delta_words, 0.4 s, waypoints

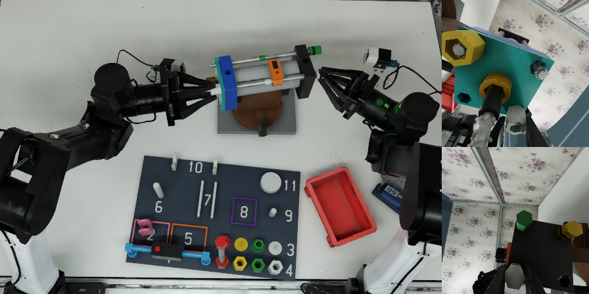R 212 805 445, -82 -6 57, -2 100 8, 19. L -15 804 409, 99 0 16, -7 -89 45, 20. Camera 990, 1 94 34, 100 -1 0

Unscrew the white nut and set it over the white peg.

R right 0 tipaway 0 close 19 L left 10 down 1 near 2 tipaway 0 close 20
